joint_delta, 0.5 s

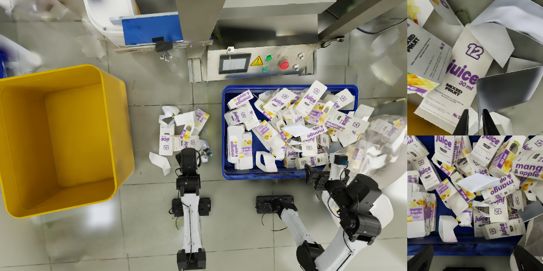R joints -13 77 97 -85 -6 -12, 271 -264 314, 45 1 -89, 1 -100 0, 95. L joints 1 80 52 -45 -8 70, 286 250 97, 28 14 -95, -88 -36 -31, 18. Camera 476 221 1063, -11 -6 -99, 0 -100 6

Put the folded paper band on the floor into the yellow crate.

L505508502497500504484
